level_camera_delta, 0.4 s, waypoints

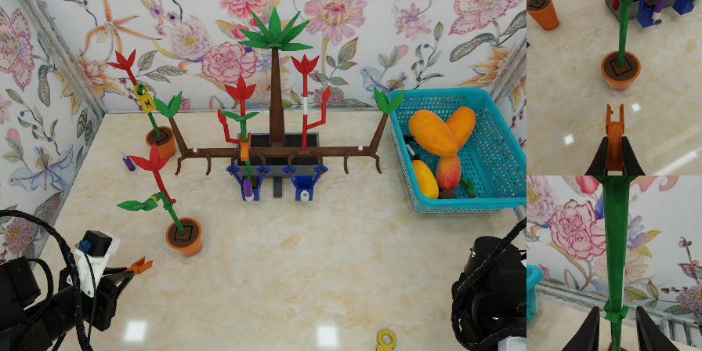R 470 574 200, 96 12 25, 26 -1 -97, 29. L -281 573 210, 35 64 68, 89 1 -46, 13. Camera 710, -4 80 59, 100 5 0

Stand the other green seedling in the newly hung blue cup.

R499500503500499500499 L500500500500500500487
